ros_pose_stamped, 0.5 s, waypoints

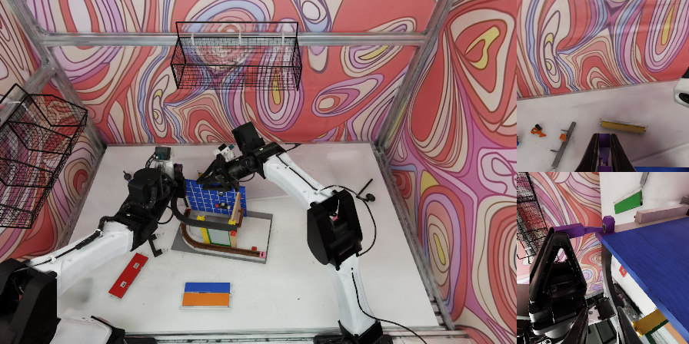R 379 91 217, -13 89 -43, -5 -44 -90, 23. L 426 169 231, 96 -14 -26, -15 -99 -2, 9. Camera -120 -59 872, 64 -1 -77, -1 -100 0
right_pose: {position: {x: 0.3787, y: 0.0914, z: 0.2170}, orientation: {x: -0.845, y: -0.012, z: 0.069, w: 0.530}}
right_gripper: {position: 0.0232}
left_pose: {position: {x: 0.4263, y: 0.1687, z: 0.2307}, orientation: {x: 0.792, y: -0.066, z: 0.606, w: 0.035}}
left_gripper: {position: 0.0091}

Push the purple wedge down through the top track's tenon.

right_pose: {position: {x: 0.3788, y: 0.0914, z: 0.2170}, orientation: {x: -0.845, y: -0.012, z: 0.069, w: 0.530}}
right_gripper: {position: 0.0234}
left_pose: {position: {x: 0.4252, y: 0.1711, z: 0.2261}, orientation: {x: 0.792, y: -0.061, z: 0.607, w: 0.034}}
left_gripper: {position: 0.0000}
